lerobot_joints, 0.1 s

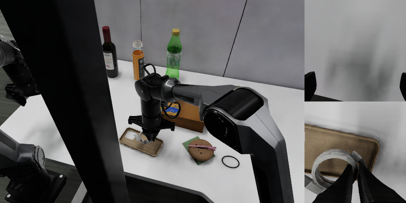R joints 56 125 -92 -1 65 52, 238 35 56, -1 -2 -100, 6 -100 2, 5. L joints 28 74 -44 -2 53 17, 211 422 131, 15 8 -99, 23 -97 -4, 99. Camera -183 -91 653, 68 20 -70, 29 -96 0
{"right_j1.pos": 56.0, "right_j2.pos": 124.8, "right_j3.pos": -91.8, "right_j4.pos": -0.9, "right_j5.pos": 64.9, "right_j6.pos": 51.6, "right_grip.pos": 6, "left_j1.pos": 28.3, "left_j2.pos": 74.5, "left_j3.pos": -44.0, "left_j4.pos": -1.6, "left_j5.pos": 53.1, "left_j6.pos": 17.3, "left_grip.pos": 100}

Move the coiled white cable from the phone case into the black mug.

{"right_j1.pos": 56.0, "right_j2.pos": 124.2, "right_j3.pos": -92.7, "right_j4.pos": -0.8, "right_j5.pos": 66.2, "right_j6.pos": 51.6, "right_grip.pos": 0, "left_j1.pos": 28.3, "left_j2.pos": 74.5, "left_j3.pos": -44.0, "left_j4.pos": -1.6, "left_j5.pos": 53.1, "left_j6.pos": 17.3, "left_grip.pos": 100}
